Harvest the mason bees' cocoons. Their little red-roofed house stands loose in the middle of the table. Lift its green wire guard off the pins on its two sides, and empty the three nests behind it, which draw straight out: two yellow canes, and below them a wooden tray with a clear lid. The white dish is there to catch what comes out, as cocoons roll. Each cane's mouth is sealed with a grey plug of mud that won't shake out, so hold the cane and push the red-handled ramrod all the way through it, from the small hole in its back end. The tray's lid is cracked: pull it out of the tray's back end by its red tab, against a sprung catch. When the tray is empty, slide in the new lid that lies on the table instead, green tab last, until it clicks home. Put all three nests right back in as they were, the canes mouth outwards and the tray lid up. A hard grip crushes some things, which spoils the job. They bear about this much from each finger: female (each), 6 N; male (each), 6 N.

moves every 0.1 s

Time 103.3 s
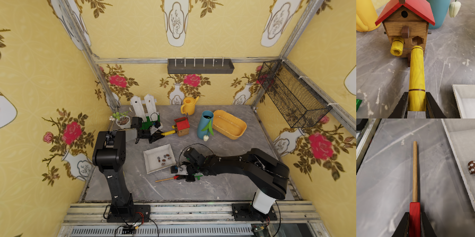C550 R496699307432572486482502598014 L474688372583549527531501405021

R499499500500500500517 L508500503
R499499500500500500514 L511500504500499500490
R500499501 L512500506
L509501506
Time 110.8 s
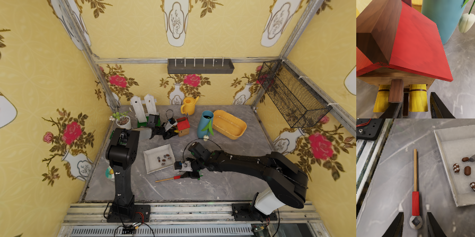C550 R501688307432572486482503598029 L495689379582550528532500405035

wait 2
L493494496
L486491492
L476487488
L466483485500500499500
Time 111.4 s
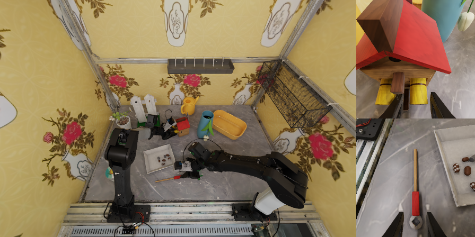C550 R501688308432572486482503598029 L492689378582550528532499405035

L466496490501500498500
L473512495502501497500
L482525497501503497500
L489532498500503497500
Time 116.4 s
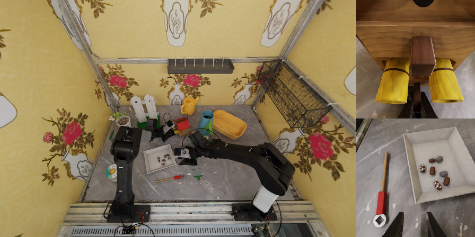C550 R499686326430571491486499599029 L492699382584545530534500406008

R494496534497495503506
R490496533497495503506
R487496528497495503500
R479498511496495502500
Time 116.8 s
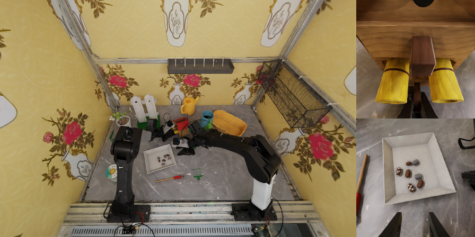C550 R496684340428569491485498599034 L492699382584545530534500406008

R471500495496495501500
R477501488495496500500 L495500496
R484502487495496500500 L490500494
R493502492495498500500 L483500490
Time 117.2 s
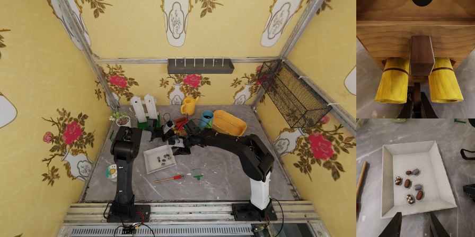C550 R490684339428568488482498598034 L492699382584545530534500406008

R496502496496499500500 L477500486
R497502497496499500500 L470500484
R497502497496499500500 L467500484
R497502497496499500500 L468500483
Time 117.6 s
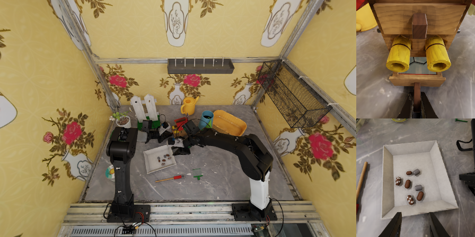C550 R490684339428568487481500598034 L484699380584544531534501406008

R498501496 L467500482
R499500497 L467501482
L467501481
L478500483
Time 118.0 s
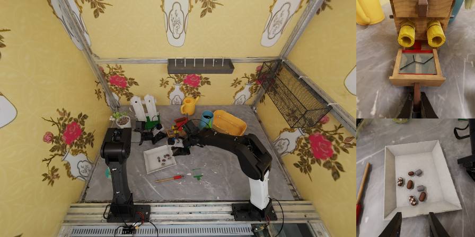C550 R490685338428568485481502598034 L475699377584544532535502406008

L489500485497501500494
L494487480497500500494
L492475474497499500494
L492474477497499500494
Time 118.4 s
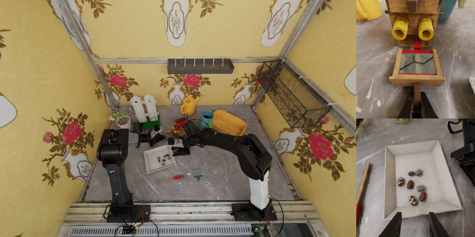C550 R489685338428568484481502598034 L472697372584545531536498407008

L491464480500498500494
L491462478501497500494
L492462474
L491459472501498499494
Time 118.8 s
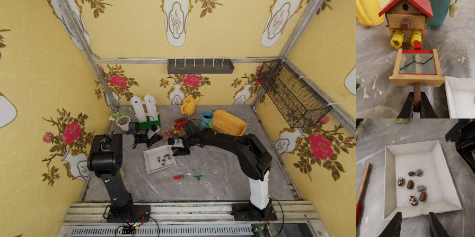C550 R489685338428568484481502598034 L470689367582546533538499408008

L489462469
L489471466
L487480460498502499494
L487488455498505499494
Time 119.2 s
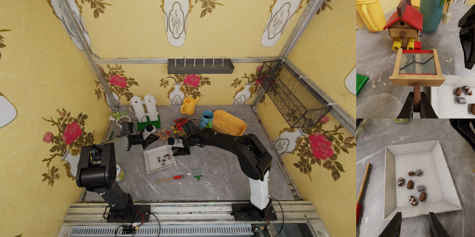C550 R489685338428568484481502598034 L465679359580547536541501409008

L489493455497507498494
L492502453498511497494
L496508454499514496494
L499512455499514496494
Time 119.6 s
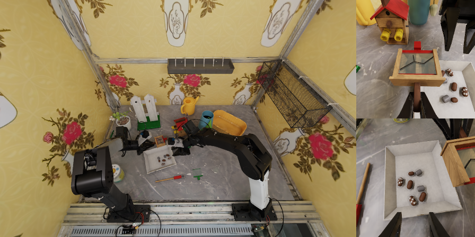C550 R489685338428568484481502598034 L461680350581549531536501407008

L502509464499512495494
L506508467498510494494
L508505470498508494494
L508504471498507494494
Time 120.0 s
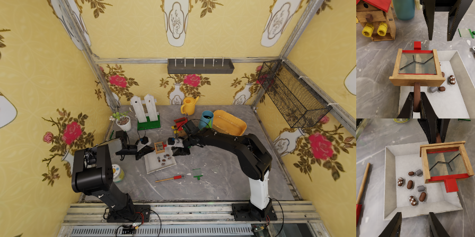C550 R489685338428568484481502598034 L460685341583550523525502403008

L508502474497506494494
L507501478497505494494
L506500480497504494494
L506501480496503494494
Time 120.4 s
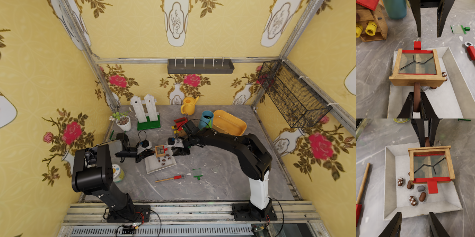C550 R489685338428568484481502598034 L461686338584550519520503402008

L506500480496502494494
L505500481495502494494
L505499483495502494494
L504497487496501494494
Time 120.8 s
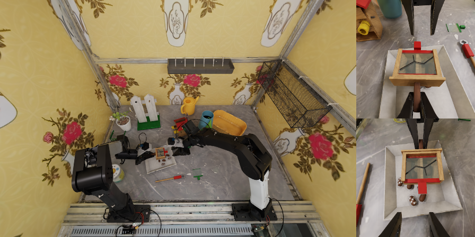C550 R489685338428568484481502598034 L461687335585550517518503402008

L504497488496500494494
L504496489495500494494
L504496489495500494494
L504496490496500494494
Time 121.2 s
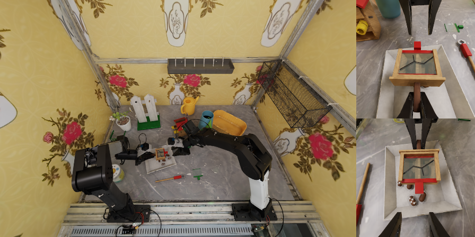C550 R489685338428568485481502598034 L461687334585550516518502402008

L504496492496500494494
L504497494497500495494
L503498497498500497494
L501498499
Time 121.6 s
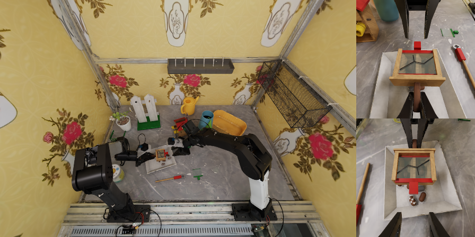C550 R489685338428568485481502598034 L462686332587546515518498402008

hold
hold
hold
hold
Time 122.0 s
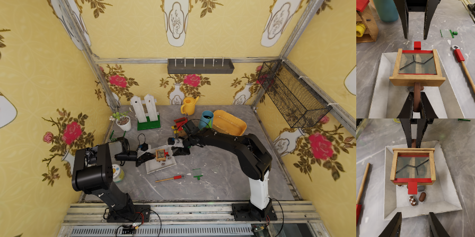C550 R489685338428568485481502598034 L463686332588546515518498402008

hold
hold
hold
hold
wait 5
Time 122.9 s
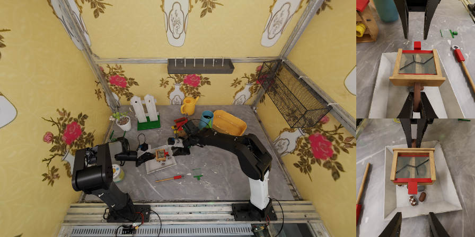C550 R489685338428568485481502598034 L463686332588546515518498402008

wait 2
R496497498500501502500
R492495495500500503500
R493495495
R496497494
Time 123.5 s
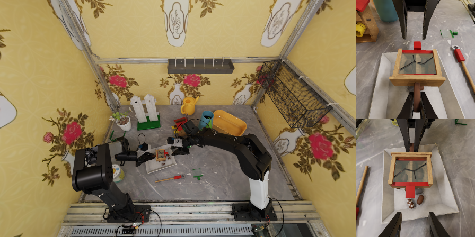C550 R488684338427567486481500598034 L463686332588546515518498402008

R493498495
R490499497
R487499496
R485500497
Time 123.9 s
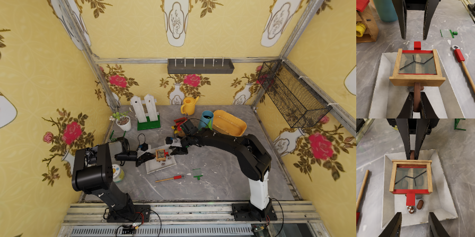C550 R486682338426566486481500598034 L463686332588546515518498402008

R488504496
R490508495498501499500
R492508495498501498500
R491507494
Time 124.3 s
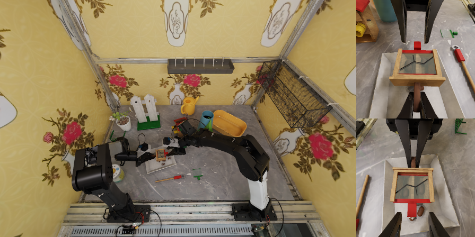C550 R483681337425565486481499598034 L463686332588546515518498402008

R492508495
R494507496
R496507498
R497507500
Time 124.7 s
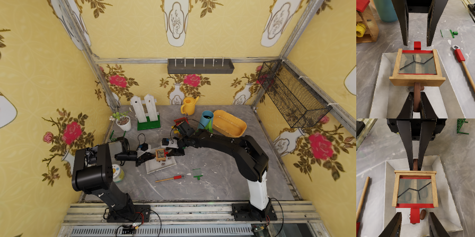C550 R481682336426566486481500598034 L462686332588546515518498402008

R497506500
R497506499
R498506499
R499506498
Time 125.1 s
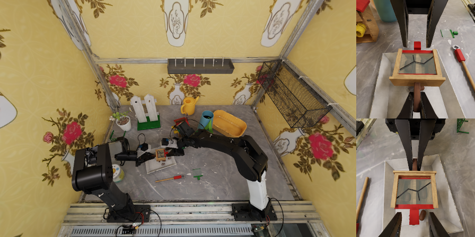C550 R481682336426566486481500598034 L462686332588546515518498402008

R499504499
hold
hold
hold
hold
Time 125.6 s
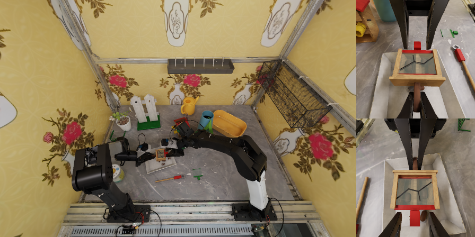C550 R481683336426566485481501598034 L462686332587546515518498402008

R500500500500500500465
R500500500500500500465
R500500500500500500485
R500500500500500500489
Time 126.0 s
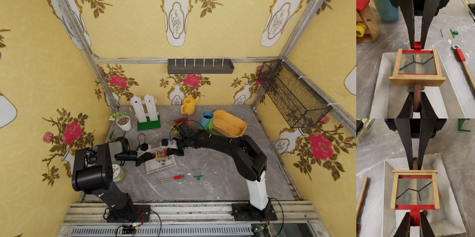C550 R481683336427566485481501598011 L462686332587546515518498402008

R500500500500500500489
R500500500500500500489
R505503503499502499490 L499501500500499501494
R510507506499503497490 L497502500
R515510507498504495490 L495503500500499502494
R519514507497505493490 L494504500499498503494
R520512506498504494490 L495504500
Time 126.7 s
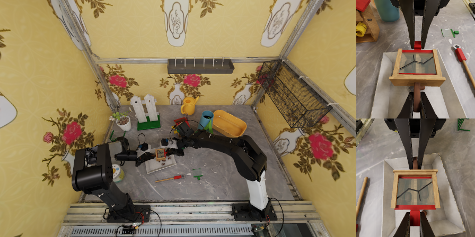C550 R481684336427567486482501598011 L462686333587547515518499402008

R521511505498504495490 L496503499499499502494
R521507503498502497490 L499502498500500501494
R519502500499499500490 L504499497500501499494
R521499499500499500490 L505497497
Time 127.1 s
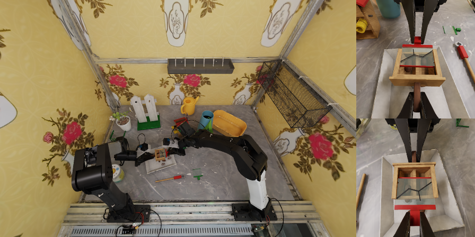C550 R483685337426566486483502598011 L461687333586549516519499402008

R522496499500498501490 L507496497500501497494
R526495499 L506496497500501497494
R527494499 L506496497500501496494
R526494499 L505496497500501496494
